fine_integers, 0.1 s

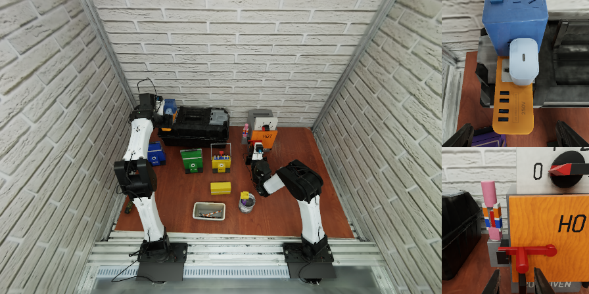R 474 -116 129, 100 1 3, 1 -100 -1, 31. L 551 357 249, 68 -3 -73, -6 -100 -2, 79. Camera -117 68 885, 62 0 -78, 0 -100 1
47443,-11585,12916,-21747,19,-22443,3128,55095,35651,24917,29156,-928,11477,7874

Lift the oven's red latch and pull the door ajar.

47636,-11874,12269,-22120,-179,-22256,3150,55085,35649,24909,29163,-913,11452,7980
